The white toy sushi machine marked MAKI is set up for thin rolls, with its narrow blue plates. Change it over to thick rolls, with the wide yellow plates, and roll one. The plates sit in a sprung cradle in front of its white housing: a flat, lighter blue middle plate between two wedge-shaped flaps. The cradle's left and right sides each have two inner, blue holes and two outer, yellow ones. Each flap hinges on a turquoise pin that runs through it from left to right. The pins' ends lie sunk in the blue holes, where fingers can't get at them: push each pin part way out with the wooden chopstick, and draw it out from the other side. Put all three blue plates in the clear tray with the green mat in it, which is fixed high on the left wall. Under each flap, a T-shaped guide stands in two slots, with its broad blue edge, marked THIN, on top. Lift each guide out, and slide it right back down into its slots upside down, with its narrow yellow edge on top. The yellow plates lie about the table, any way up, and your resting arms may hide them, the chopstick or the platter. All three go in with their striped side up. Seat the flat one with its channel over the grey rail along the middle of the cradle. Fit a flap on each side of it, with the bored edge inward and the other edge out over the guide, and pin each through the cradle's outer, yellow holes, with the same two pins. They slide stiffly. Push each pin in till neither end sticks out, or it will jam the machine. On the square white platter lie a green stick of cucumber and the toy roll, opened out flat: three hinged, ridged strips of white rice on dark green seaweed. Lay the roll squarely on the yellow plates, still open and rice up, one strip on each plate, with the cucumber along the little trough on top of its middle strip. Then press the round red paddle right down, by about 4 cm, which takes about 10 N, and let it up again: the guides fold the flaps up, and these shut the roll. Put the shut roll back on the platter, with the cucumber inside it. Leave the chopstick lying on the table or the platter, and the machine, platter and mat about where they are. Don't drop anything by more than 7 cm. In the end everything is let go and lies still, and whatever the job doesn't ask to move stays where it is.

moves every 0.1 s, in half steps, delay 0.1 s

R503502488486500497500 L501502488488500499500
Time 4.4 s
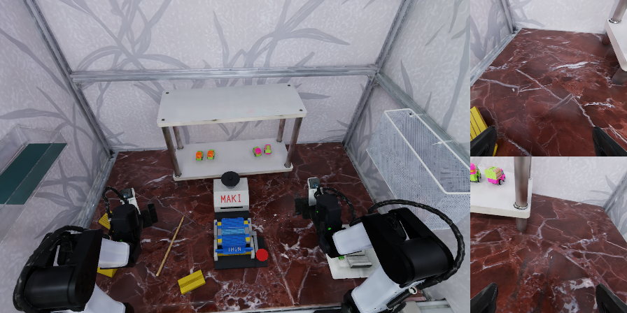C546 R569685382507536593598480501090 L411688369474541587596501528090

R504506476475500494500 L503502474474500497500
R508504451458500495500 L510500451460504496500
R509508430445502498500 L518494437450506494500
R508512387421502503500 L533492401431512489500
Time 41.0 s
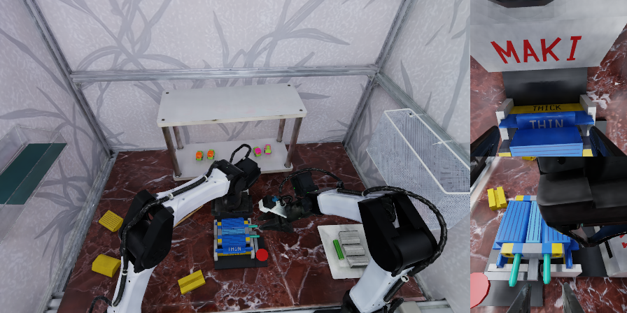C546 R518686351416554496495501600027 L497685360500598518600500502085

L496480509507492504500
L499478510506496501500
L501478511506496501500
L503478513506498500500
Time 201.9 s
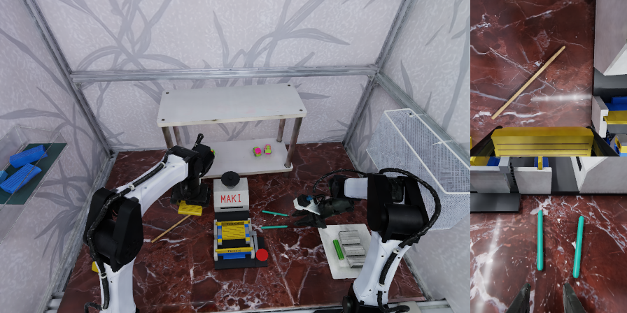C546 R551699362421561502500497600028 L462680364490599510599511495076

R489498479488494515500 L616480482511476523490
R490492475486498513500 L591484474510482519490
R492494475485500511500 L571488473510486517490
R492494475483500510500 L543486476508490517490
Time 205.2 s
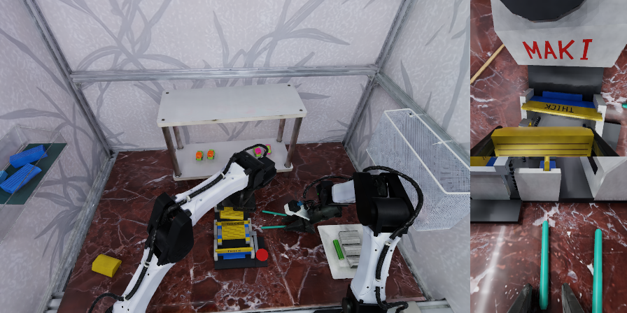C546 R542705360417555497496499600026 L496679360475595517597524507076

R493510496
R493510496
R495510497
R495510497
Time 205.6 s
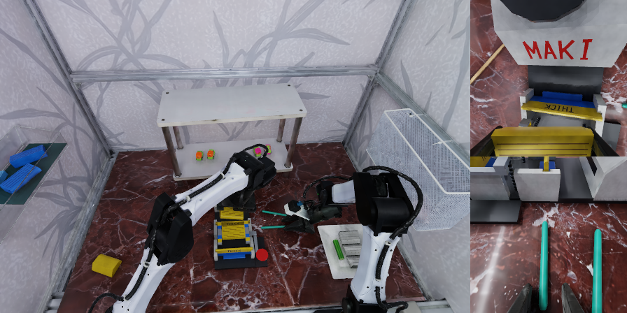C546 R542705360416555497496499600026 L496679360475595518597524507076

R495510497
R497510495
R499510496
R503510497
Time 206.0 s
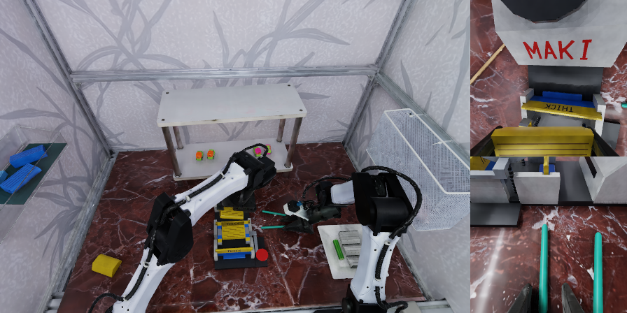C546 R541705360416554497496499600026 L496678360475595518597524507076

R503510497497500495474
R503510497499498496474
R506510501499500496490
R506510501501500494494
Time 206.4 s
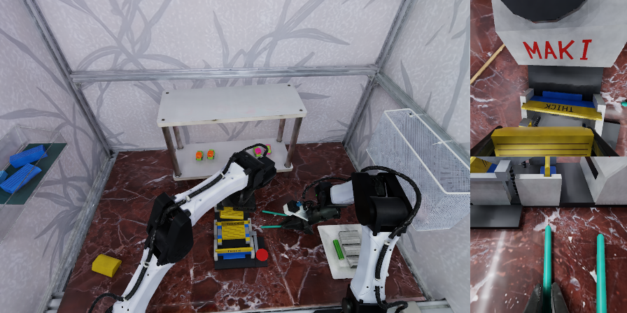C546 R541705359415553497496500600007 L496678360475595518597524507076

R506510501501500494494
R506510501501500494494
R506510501
R506510501
R506510501
R506510501
R506510501
R506510501
R506510501
R506510501
R507484498497500495494
R506460491495500495494
R501438494495500495494
R495414497500502498494
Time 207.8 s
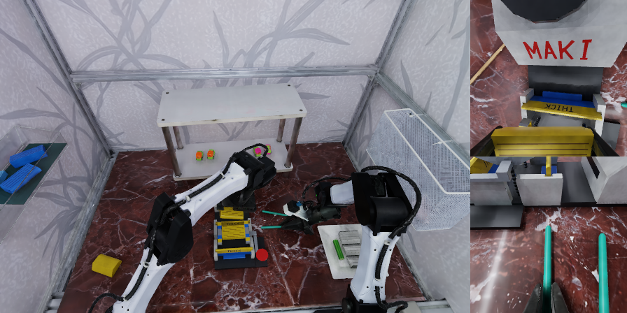C546 R541705358416554495496503600007 L496678360475595518597524507076

R476406498505502503494
R463408493508504508494
R461426482506502510494
R466440479503502511494
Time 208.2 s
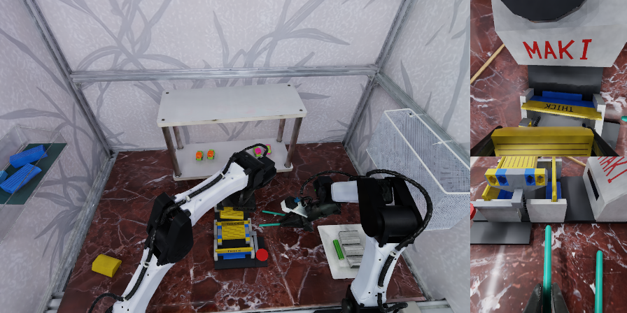C546 R538696356417556495495502600007 L496678360475595518597524507076

R479450495505502512494
R488454505507502512494
R493458511507502512494
R493458511507502512494
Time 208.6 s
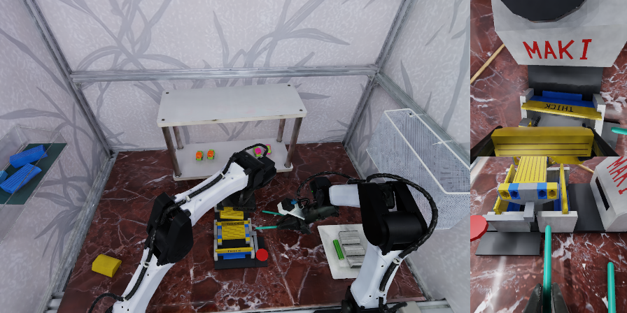C546 R535695353417556494495503600007 L496678360475595518597524507076

R493458511507502512494
R493458511507502512494
R494462509508502510494
R496472507506502508494
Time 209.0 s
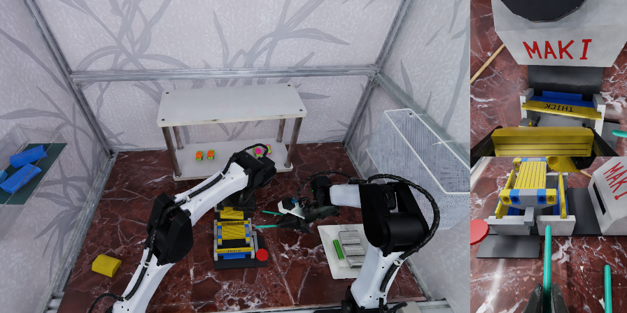C546 R534692353416554495495501600007 L496678360475595518597524507076

R499484506
R501494504
hold
hold
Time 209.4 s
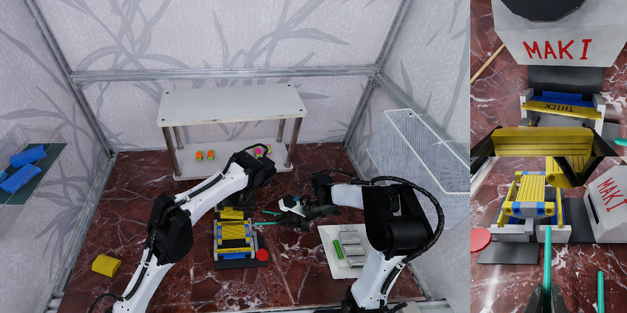C546 R534689354414551496495500600007 L496678360475595518597524507076

hold
L501512502
L503522503
L501530502498500500490
L501532502496500499490
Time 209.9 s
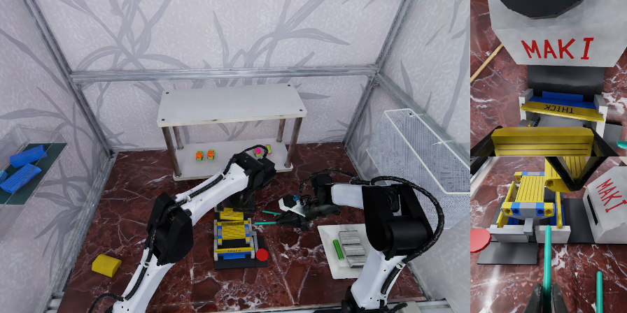C546 R534689354414551496495499600007 L496680360475595517597524507076

L505526503
L511520505
L515518506
L517520504
